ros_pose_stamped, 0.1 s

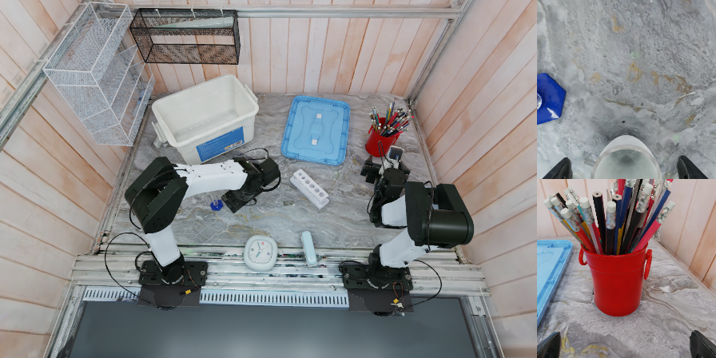R 355 -366 100, 94 -28 -21, -29 -96 2, 92. L 244 118 37, 28 24 -93, 67 -74 1, 75. Camera -193 0 880, 52 3 -86, 2 -100 -1
right_pose: {position: {x: 0.3547, y: -0.3663, z: 0.1001}, orientation: {x: 0.772, y: -0.107, z: 0.619, w: 0.098}}
right_gripper: {position: 0.0922}
left_pose: {position: {x: 0.2436, y: 0.1178, z: 0.0366}, orientation: {x: -0.915, y: -0.355, z: -0.179, w: 0.062}}
left_gripper: {position: 0.0746}

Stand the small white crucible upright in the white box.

left_pose: {position: {x: 0.2420, y: 0.1229, z: 0.0305}, orientation: {x: -0.917, y: -0.350, z: -0.177, w: 0.067}}
left_gripper: {position: 0.0755}
